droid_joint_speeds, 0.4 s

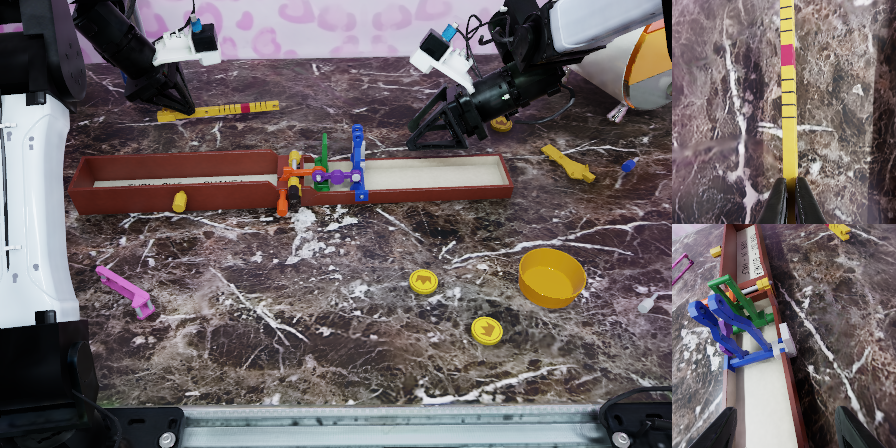R joints 13 127 86 -29 -57 -48, 414 -60 66, -2 86 -51, 95 -15 -28, 62. L joints 6 143 128 -70 30 90, 505 282 58, 12 -47 -87, -99 -12 -8, 8. Camera -219 45 540, 70 1 -72, 0 -100 -2

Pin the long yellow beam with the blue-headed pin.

[-0.06, -0.25, -0.39, 0.39, 0.16, 0.36, 0.44, -0.24, -0.33, -0.39, 0.10, -0.02, -0.22, 0.98]
